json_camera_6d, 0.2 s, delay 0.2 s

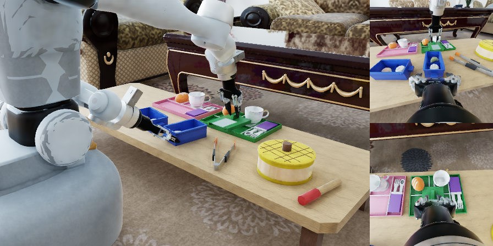R 194 -35 1425, 21 80 56, 70 28 -66, 37. L -48 51 1285, 65 36 67, 59 31 -75, 100. Camera 733, 1 -93 -37
{"right": {"position": [0.194, -0.035, 1.425], "rotation": [0.684, -0.532, 0.499, 0.698, 0.276, -0.661], "gripper": 0.037}, "left": {"position": [-0.048, 0.051, 1.285], "rotation": [0.475, -0.880, 0.014, 0.591, 0.307, -0.746], "gripper": 0.100}}

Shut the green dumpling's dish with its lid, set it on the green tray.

{"right": {"position": [0.197, -0.028, 1.428], "rotation": [0.685, -0.532, 0.498, 0.695, 0.273, -0.665], "gripper": 0.000}, "left": {"position": [-0.043, 0.054, 1.290], "rotation": [0.475, -0.880, 0.004, 0.585, 0.312, -0.749], "gripper": 0.060}}
